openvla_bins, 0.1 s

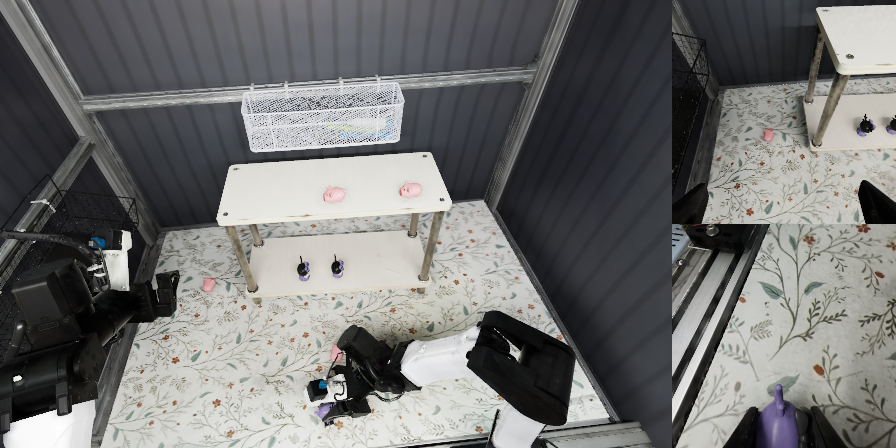R -24 402 778, -68 66 31, -34 -67 66, 34. L -325 93 616, 1 -31 95, 100 -4 -2, 94. Camera 874, -4 -69 -72

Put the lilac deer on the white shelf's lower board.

131 127 124 125 132 125 80 128 128 128 128 128 128 255
